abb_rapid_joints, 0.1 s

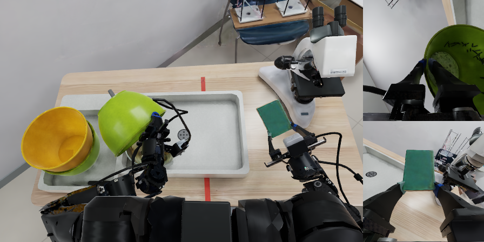R joints -36 52 -6 105 25 -9 26, 279 -210 204, 94 28 -21, 34 -89 30, 55. L joints -14 -53 60 128 61 -25 65, 303 152 265, 97 9 -20, -22 55 -81, 5. Camera -4 10 864, 43 9 -90, 2 -100 -9
T_ROB_R: MoveAbsJ [-35.5,52.0,-5.6,104.8,24.9,-8.7,25.7], vmax, fine, tool0;
T_ROB_R: g_MoveTo 54.9;
T_ROB_L: MoveAbsJ [-14.0,-53.3,60.2,127.7,60.9,-25.3,64.9], vmax, fine, tool0;
T_ROB_L: g_MoveTo 4.5;

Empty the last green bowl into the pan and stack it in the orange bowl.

T_ROB_R: g_MoveTo 13.4;
T_ROB_L: MoveAbsJ [-18.2,-53.7,51.7,128.4,47.7,-24.5,60.7], vmax, fine, tool0;
T_ROB_L: g_MoveTo 0.0;
